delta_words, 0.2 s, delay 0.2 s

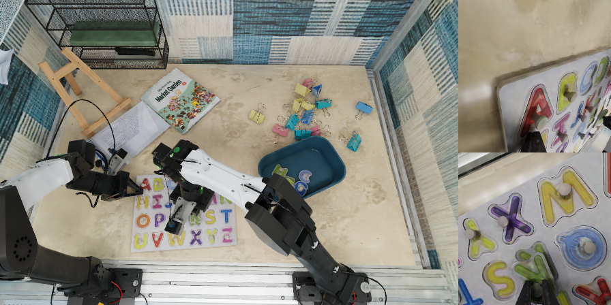R -107 753 140, -5 93 -37, -93 10 36, 8. L -281 773 207, 64 77 2, 77 -64 5, 0. Camera 791, -1 92 40, 100 1 0

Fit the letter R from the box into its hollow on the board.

R left 1 up 1 near 2 tipnear 1 tipleft 1 close 7 L left 8 down 13 near 6 tipnear 2 tipleft 4
